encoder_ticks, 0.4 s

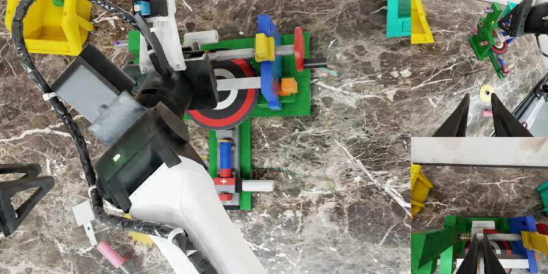R joints 44 126 110 -40 26 33, 449 24 133, 67 3 -74, 4 -100 0, 10. L joints 0 68 53 -46 34 10, 279 219 172, 43 -54 -72, -41 -83 38, 36. Camera 299 -189 692, 7 32 -95, 3 -95 -32
2545,3476,3298,1593,2346,2428,10,2050,2818,2652,1526,2432,2164,36

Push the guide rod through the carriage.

2549,3479,3301,1597,2356,2433,0,2079,2831,2589,1438,2492,2112,37
